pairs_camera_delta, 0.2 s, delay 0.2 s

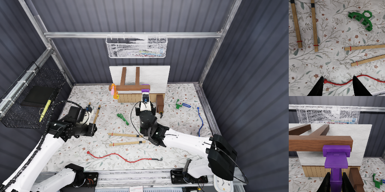R 6 16 734, -1 -76 65, 100 -1 0, 18. L -300 187 768, 12 23 97, 99 8 -14, 44. Camera 891, 0 -64 -77

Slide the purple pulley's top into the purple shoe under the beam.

R: position x=-1 y=-7 z=+7 rotation rx=+0.1 ry=-0.4 rz=-0.1 grip=-18 | L: grip=+1
